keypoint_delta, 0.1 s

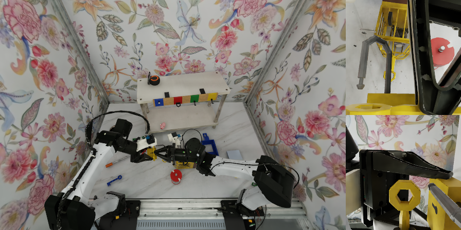R -83 641 303, -99 7 12, 6 100 -4, 7. L -119 673 313, 69 72 7, 16 -6 -99, 54. Camera 878, -1 77 64, 100 1 0

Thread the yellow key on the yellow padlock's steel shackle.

R500496499501500498499485499 L500499499496501541509495461
